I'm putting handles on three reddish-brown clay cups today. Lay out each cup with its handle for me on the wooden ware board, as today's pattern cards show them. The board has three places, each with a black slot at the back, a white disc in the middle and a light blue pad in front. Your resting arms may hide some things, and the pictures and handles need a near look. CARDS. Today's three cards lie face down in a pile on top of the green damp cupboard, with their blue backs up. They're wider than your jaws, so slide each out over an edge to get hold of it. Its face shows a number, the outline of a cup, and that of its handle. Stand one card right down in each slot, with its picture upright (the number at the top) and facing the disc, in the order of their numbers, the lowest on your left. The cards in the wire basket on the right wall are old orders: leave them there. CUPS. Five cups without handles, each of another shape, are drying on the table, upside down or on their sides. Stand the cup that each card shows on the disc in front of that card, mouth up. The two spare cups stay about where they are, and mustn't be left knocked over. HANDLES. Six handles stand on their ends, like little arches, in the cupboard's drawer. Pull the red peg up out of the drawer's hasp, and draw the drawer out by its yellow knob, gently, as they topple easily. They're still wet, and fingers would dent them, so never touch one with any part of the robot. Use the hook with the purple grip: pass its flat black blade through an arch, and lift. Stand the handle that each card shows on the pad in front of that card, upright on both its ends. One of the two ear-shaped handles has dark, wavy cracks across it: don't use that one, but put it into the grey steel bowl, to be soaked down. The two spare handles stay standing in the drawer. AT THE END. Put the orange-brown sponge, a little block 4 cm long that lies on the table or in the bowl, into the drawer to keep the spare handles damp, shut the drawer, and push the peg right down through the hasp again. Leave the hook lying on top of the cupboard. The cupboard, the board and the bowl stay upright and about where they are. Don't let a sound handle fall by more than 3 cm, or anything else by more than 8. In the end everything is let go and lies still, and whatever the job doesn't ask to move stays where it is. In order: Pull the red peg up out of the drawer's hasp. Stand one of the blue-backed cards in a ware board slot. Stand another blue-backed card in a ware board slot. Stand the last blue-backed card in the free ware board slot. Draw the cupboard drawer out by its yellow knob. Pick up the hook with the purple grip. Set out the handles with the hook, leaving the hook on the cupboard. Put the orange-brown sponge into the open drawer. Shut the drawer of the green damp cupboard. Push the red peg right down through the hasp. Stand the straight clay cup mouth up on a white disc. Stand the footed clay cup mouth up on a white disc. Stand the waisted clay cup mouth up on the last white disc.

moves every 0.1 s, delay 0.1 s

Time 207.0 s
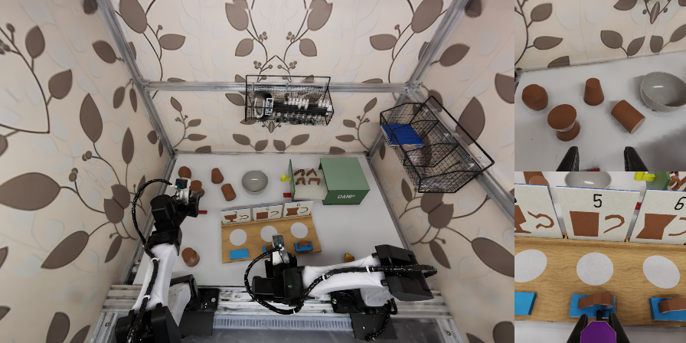C551 R519698315491553584599496514016 L442676363522534592597500477035

R506478488496492498490
R507460497496490499490
R508444504497489500490
R509440522498491503490
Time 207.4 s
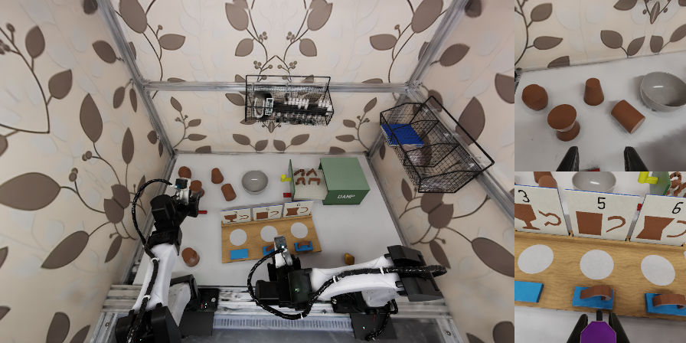C551 R520690312485555582598497520016 L442676363522534592597500477035

R511445537499492503490
R517456549500494501490
R516460550501492501490
R511467544502491502490
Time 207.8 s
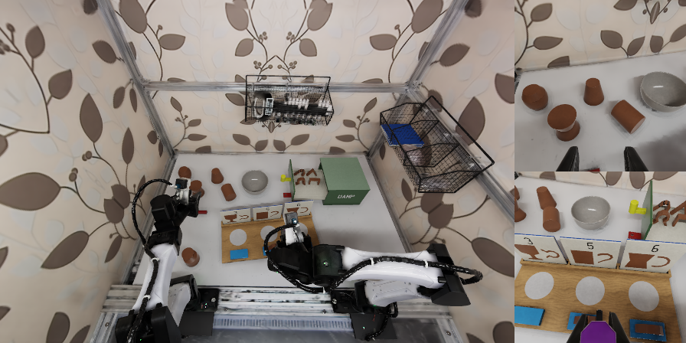C551 R527674325482555582598501521016 L442676363522534592597500477035

R507471539503491503490
R504474535503491503490
R498479524503491504490
R499483527502492504490
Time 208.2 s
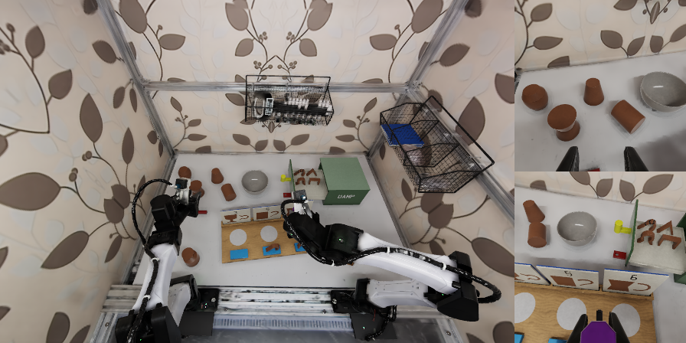C551 R534668339483555582598499521016 L442676363522534592597500477035

R499485531502492504490
R502486539502493504490
R498486532503494505490
R496485531504493505490
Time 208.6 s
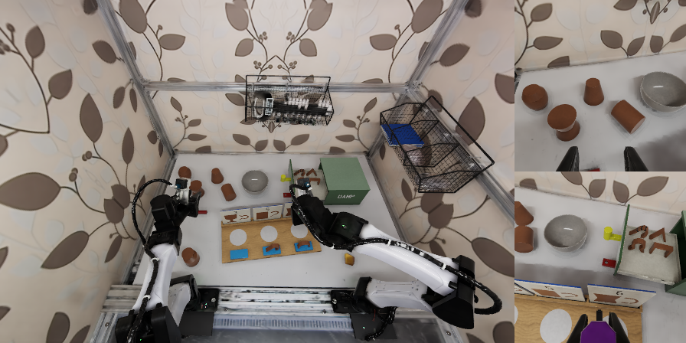C551 R539668349484557581598497521016 L442676363522534592597500477035

R499484533505493506490
R503481540506494506490
R502480534506495506490
R499481534507494506490
